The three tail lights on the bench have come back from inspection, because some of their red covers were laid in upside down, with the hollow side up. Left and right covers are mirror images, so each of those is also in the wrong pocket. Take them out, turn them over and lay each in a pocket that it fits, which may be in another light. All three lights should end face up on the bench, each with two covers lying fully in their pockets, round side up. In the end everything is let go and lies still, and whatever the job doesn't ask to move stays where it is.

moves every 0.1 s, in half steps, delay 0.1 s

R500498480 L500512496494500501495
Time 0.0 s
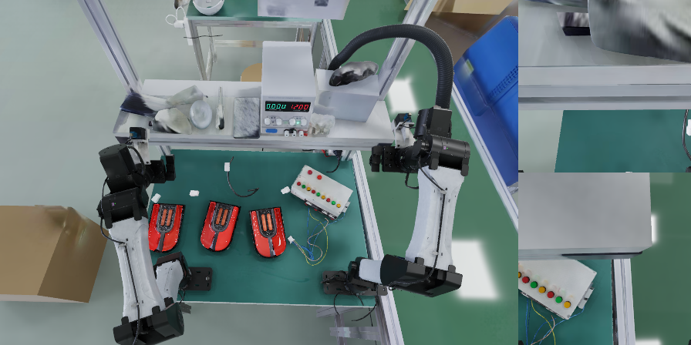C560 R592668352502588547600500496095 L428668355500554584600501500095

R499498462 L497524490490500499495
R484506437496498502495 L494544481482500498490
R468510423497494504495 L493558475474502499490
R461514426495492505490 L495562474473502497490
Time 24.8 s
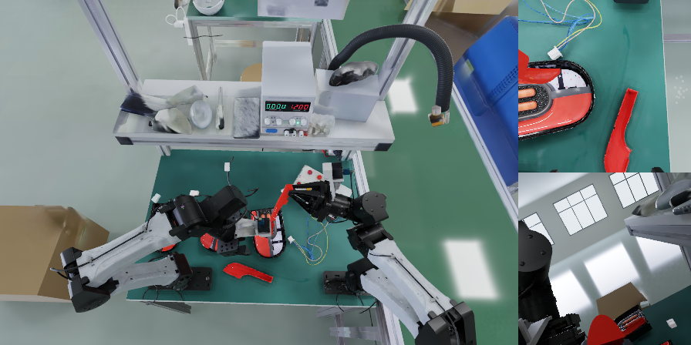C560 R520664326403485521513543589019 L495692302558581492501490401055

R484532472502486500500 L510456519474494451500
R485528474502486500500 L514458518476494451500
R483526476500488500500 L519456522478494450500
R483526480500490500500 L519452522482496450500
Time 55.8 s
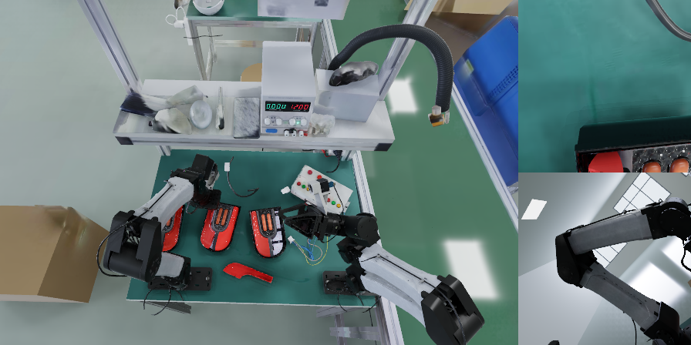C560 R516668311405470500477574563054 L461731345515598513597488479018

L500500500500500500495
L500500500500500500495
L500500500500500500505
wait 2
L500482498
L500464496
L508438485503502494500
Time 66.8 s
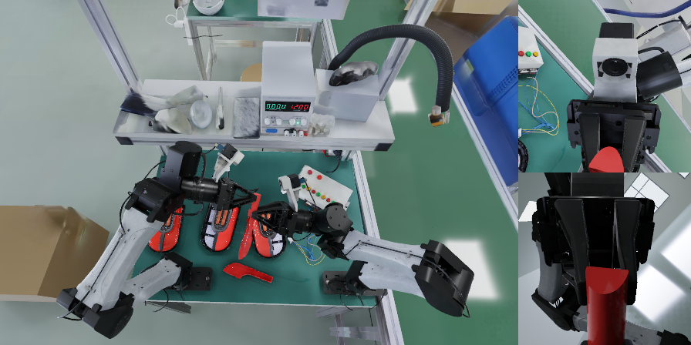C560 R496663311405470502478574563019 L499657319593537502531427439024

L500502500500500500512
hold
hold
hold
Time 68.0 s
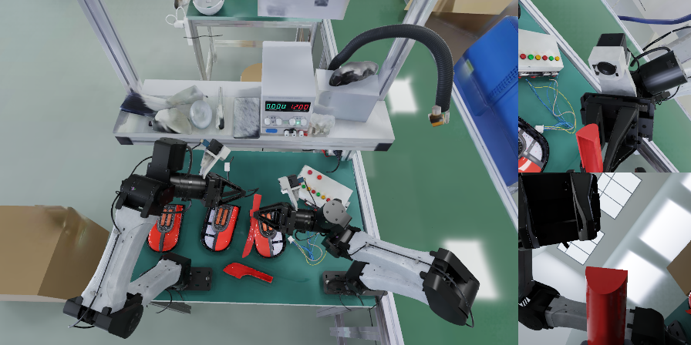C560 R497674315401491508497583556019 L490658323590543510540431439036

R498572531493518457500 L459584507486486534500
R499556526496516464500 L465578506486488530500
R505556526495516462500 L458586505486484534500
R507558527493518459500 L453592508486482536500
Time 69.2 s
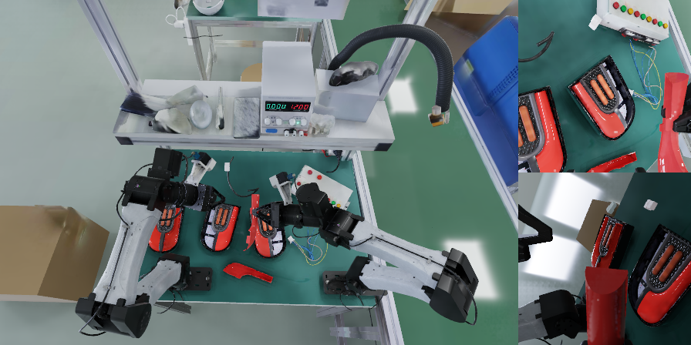C560 R498690324413544523550577540019 L472685330561575524577451460036

R521546509492510453500 L438578504484484536500
R517540510495508458500 L448570500484486530500
R523544509495508456500 L442572503484486532500
R530548510492508451500 L436574506486486534500
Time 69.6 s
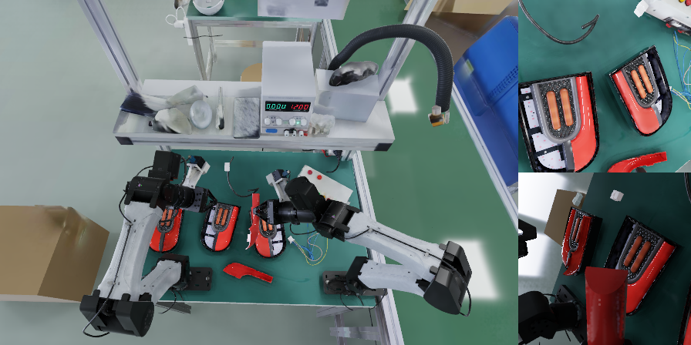C560 R499694325423559524563569535019 L466692331550583526585459467036

R532552512491510445500 L428580507485484538500
R534556514491510443500 L426580507485484538500
R542562511491510443500 L428572507485484538500
R548564512491510443500 L428568507485484538500
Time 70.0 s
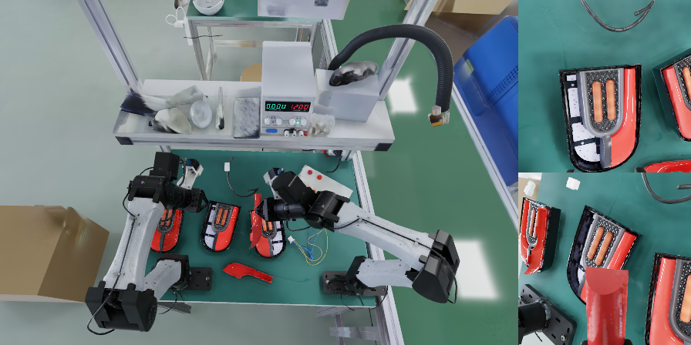C560 R502700328442578523581552526019 L455702334532591525594474477036

R550560512491510447500 L430562507486486536500
R550556512492508449500 L430560507486486534500
R552554510494508452500 L434554504488486532500
R552552510494508454500 L436550504488486532500
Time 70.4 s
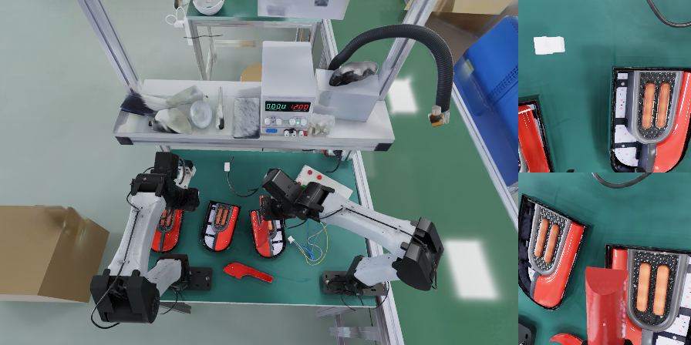C560 R507708330462590521592534520019 L446709337516596524598488486036

R554548509495506456500 L440546503488486530500
R552544510495506458500 L442544501487486528500
R549540508495506462500 L445542499487488526500
R549538506496506464500 L449540494487488524500
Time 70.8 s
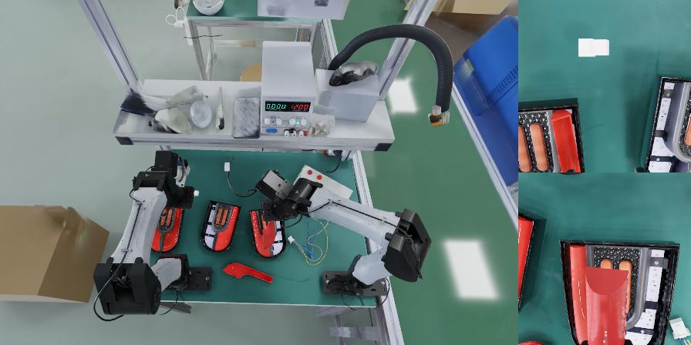C560 R512714330479596519597518516019 L439713340503597524600499491036

R549536506496504466500 L453538492487488522500
R547536506496504468500 L456538487486490520500
R539538505497502474500 L462538485486492518500
R531536504500502480500 L470536482488492514500
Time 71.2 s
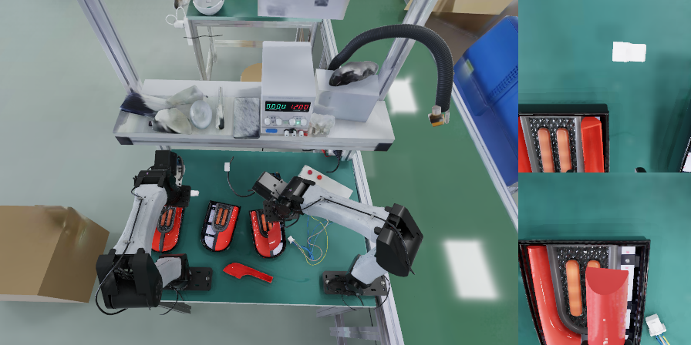C560 R515718331489598517599508514019 L435716342495597523600506495036

R525536503500500484500 L475534481487494512500
R524532501500500486500 L481530478487496510500
R522536499498500486500 L485530480487496508500
R522536499499500488500 L489532479487496506500
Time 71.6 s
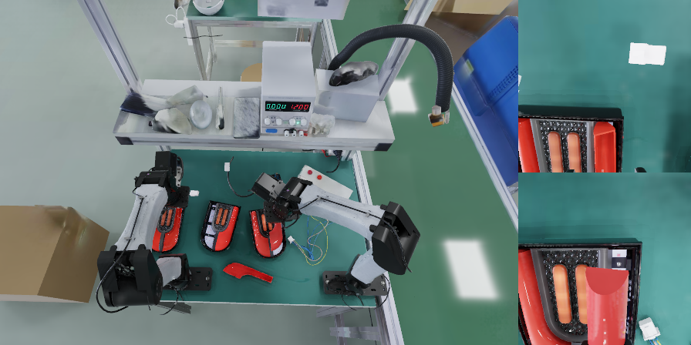C560 R517720331492598517599505514019 L432718343491597522599510497036

R520538500499500488500 L491534479486498504500
R520538500499500490500 L491534479488498503500
R520536500499500490500 L491532477488498503500
R520530500499500490500 L491526477488498503500
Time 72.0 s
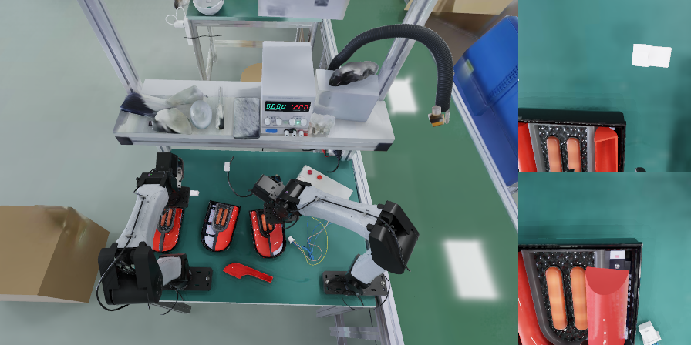C560 R517723331493598517599505514019 L432720343491597522599510497036

R518524500499500490500 L491522477488496503500
R518522500499500490500 L491520477488496503500
R520522500499500490500 L491520475486498504500
R520522500499500488500 L491520475486498504500
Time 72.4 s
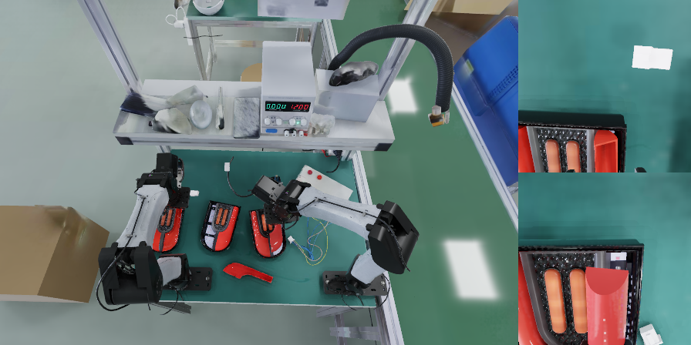C560 R517723331492598517599505514019 L432721343490597523599510497036

R520522500499500488500 L491520475486498504500
R522522499499500488500 L491520475486498504500
R522520499499500488500 L491520475486496504500
R520520500499500490500 L493520475486496504500
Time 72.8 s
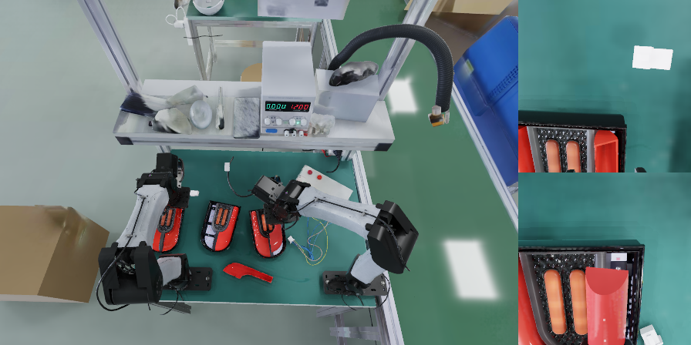C560 R517724331493598517599505514019 L432721343490597523599511497036

R520520500499500490500 L493518477488498503500
R520520500499500490500 L495516476488498501500
R522520499499500488500 L495516476488498501500
R522520497499500488500 L495514478490498501500
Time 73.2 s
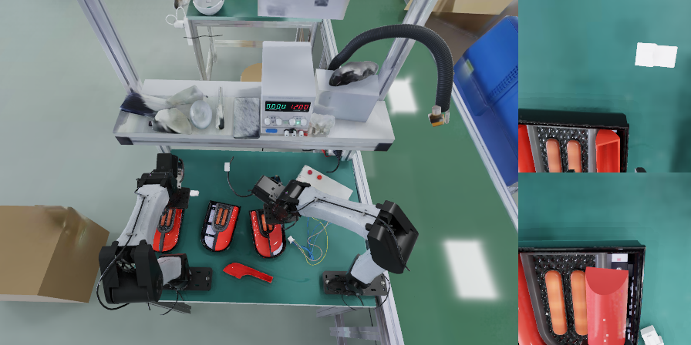C560 R517724331493598517599505514019 L432721343490597522599511497036

R520518498499500490500 L495516478490498501500
R518516498499500490500 L495516478488498501500
R516514498499500492500 L495514478490498501500
R516512498499500492500 L496514480490498501500
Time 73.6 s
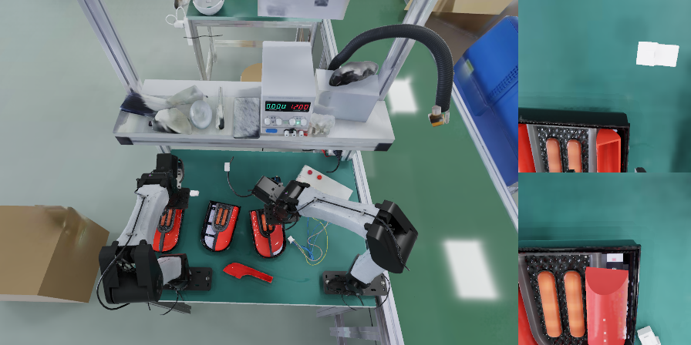C560 R517725331494598517599504514019 L432722343490597521599511498036

R516512498499500492500 L496512480490498501500
R516512498499500492500 L498512480490500501500
R516512498499500492500 L498512480490500501500
R516512498499500492500 L498512480490500501500
R514512498499500492500 L498512480490498501500
R510508499499500494500 L498512480490498501500
R506506499 L498512480490498501500
R506504499 L498512480490500503500
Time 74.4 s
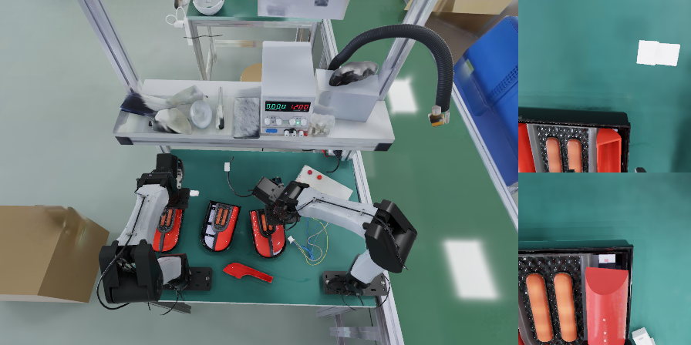C560 R518726331496598517599502513019 L432722342490597521599511498036

R506504497 L498512482490500503500
R506504497 L498510484492500501500
R504502498 L499508488
R504502498 L499506488
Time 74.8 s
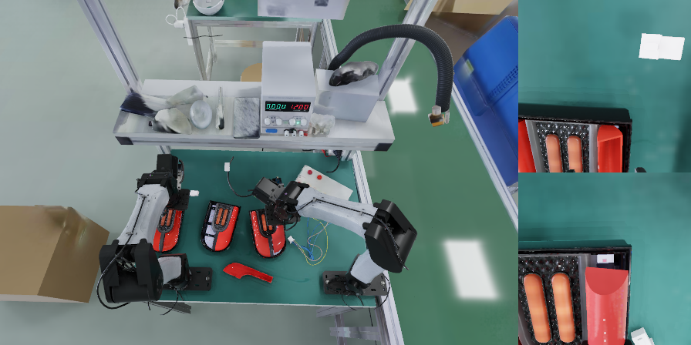C560 R519726331496599517599501513019 L431722341489598519599512498036

R504502498 L499506488
R504502498 L499506488
R504508498 L499514490494500501495
R504514498 L499522492496498500495
R504518498 L499524494496500500493
R498516500 L498522502
R496514502 L499518508
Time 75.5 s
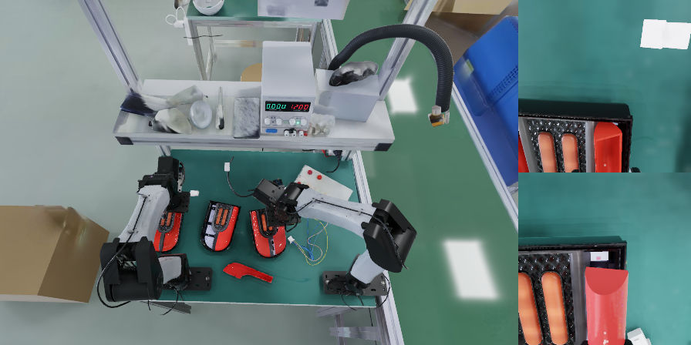C560 R520728330498599516599500513019 L431726340489598516599511497028

R495512505 L499516508
R494512503 L499514506
R496510502 L499512508
R496510502 L499512508
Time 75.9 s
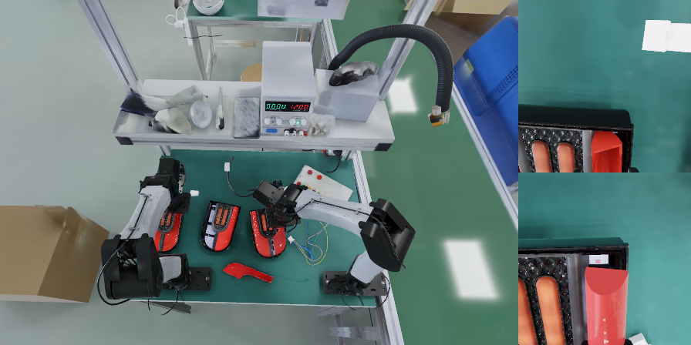C560 R520730330498599516599500513019 L431728340489598516599511497028

R496510500 L499512506
R494508499 L499508504
R494506497 L499504504
R492504499 L499502504
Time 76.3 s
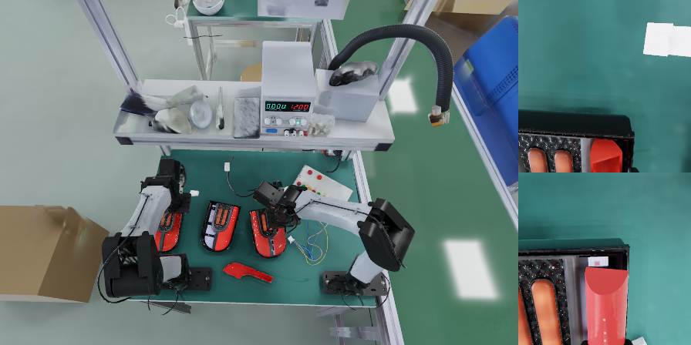C560 R520731330498599516599500513019 L431729341489598517599511497028

R494502499
R496502500
R496502500
R496502500
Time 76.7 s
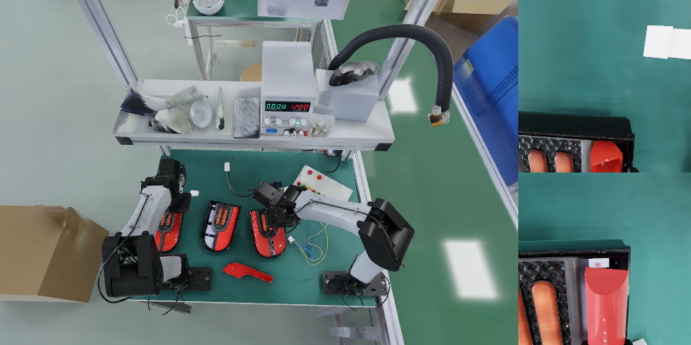C560 R520731330498599516599500513019 L431729341489598517599511497028

R496502500
R496502499
R496502499
R496502500
R496502500
R496502500
R496502500
R496502500
R496502500
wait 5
R496500499 L500504500
R494500499 L502506500
R494500499500502502500 L500508500
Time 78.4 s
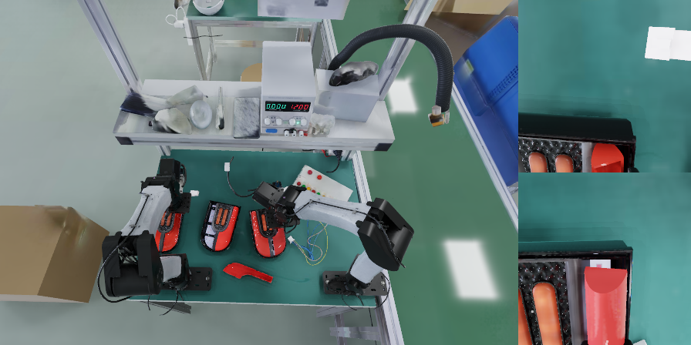C560 R519731330498599517599500514019 L431730341489598517599512497028

R494500499 L500508504
R494500499 L500506504
R494500499 L500506504
R496498497 L500502504
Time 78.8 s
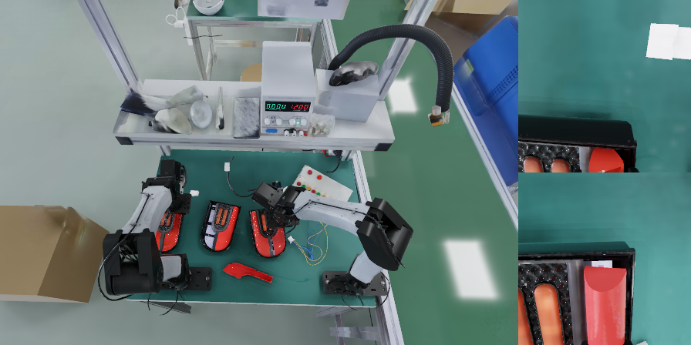C560 R519732331498598517599500513019 L431731341489598516599512497028

R501496496
R503496496
R503496496
R503494496
R503494496
R503494496
R503496496
R503496496
R503496496
R503496496
R503496496
R501496496
R501496496
R501496496
R501496496
R501496496
R501496496
R502496498
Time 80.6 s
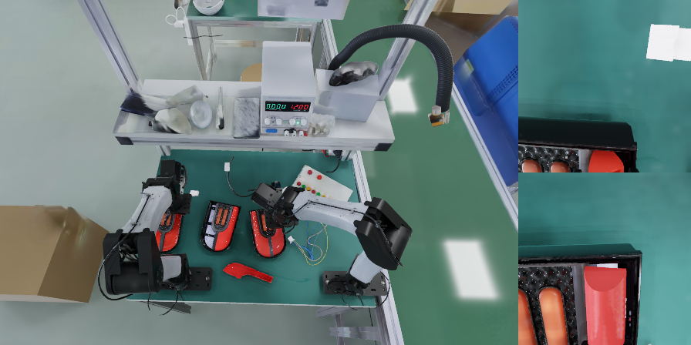C560 R518732330497599517599501513019 L431731341489598516599512497028

R502496498
R502494500
R502494500
R500494502
R500494502
R500494502
R500494502502502500514
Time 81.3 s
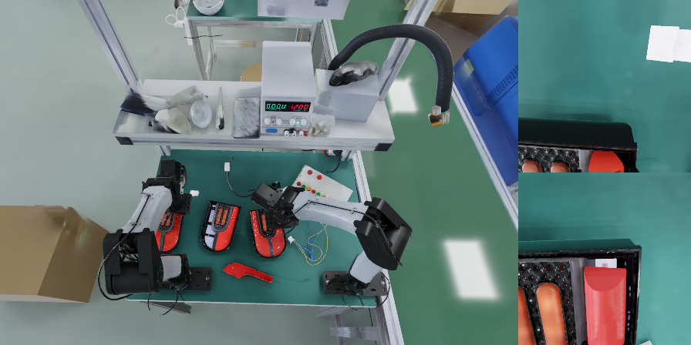C560 R519732330498599516599500513019 L431731341489598517599512497028

R500494502502502500511
R500494502502500502506
R498494502
R498494502
